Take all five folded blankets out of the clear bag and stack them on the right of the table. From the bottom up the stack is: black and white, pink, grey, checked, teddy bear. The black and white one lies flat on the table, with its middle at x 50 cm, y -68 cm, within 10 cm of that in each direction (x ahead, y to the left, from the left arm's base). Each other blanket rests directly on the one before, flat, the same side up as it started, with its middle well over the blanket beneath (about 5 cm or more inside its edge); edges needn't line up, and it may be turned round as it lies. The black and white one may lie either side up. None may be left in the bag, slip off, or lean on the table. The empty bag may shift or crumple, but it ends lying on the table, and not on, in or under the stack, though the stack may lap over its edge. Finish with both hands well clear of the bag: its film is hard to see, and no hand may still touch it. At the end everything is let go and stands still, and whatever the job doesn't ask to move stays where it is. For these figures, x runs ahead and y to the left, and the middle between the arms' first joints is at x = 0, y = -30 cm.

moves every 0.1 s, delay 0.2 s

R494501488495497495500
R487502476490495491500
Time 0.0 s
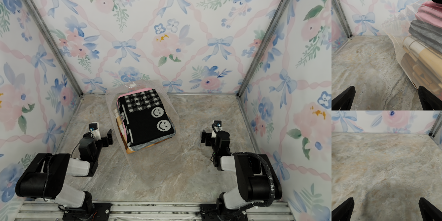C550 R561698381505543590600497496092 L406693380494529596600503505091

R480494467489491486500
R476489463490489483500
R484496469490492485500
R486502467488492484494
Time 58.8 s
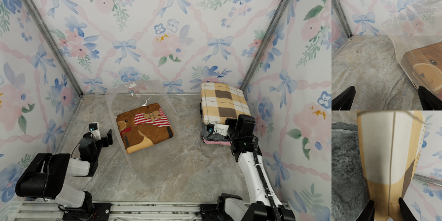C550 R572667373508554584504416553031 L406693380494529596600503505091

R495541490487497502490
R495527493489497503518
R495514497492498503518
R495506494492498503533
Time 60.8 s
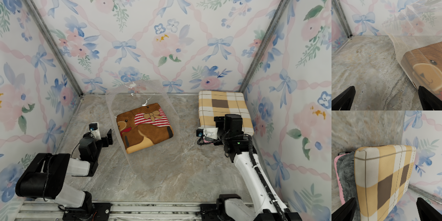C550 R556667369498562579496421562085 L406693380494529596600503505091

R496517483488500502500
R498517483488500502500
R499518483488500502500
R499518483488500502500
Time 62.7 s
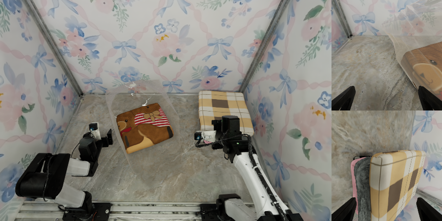C550 R554670364496569572497428569085 L406693380494529596600503505091

R442516526501493499500
R430516527504493500500
R418516524506494501500
R409517517508494502500
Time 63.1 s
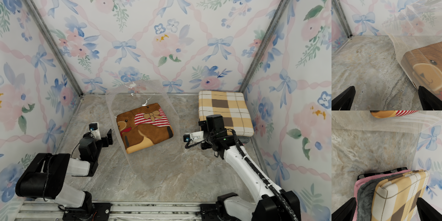C550 R538678367488574567487432572085 L406693380494529596600503505091

R403519508509494502500
R404520497510495503500
R409520489510496504500
R419519482510497506500
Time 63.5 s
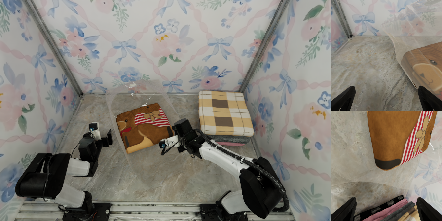C550 R506689367478574564474433569085 L406693380494529596600503505091

R432516481509499506500
R448511484508501506500
R465504493507503506500
R482497503506505505500
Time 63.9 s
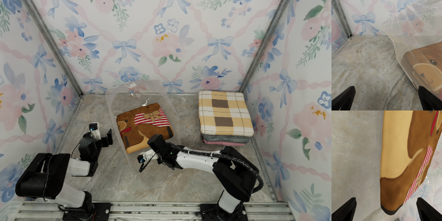C550 R480699357470571563467430563085 L406693380494529596600503505091

R492495508505505504500
R496495510505505503500
R497498508504504502500
R498499507503503501500
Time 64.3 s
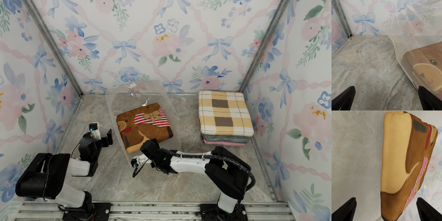C550 R474699355467568566469427561085 L406693380494529596600503505091

R498500506503503501500
R498500505502502500500
R498500504
R498499502
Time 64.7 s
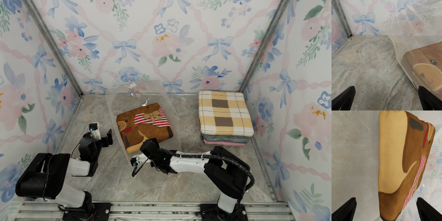C550 R474699356468567568471425560085 L406693380494529596600503505091

hold
hold
hold
hold
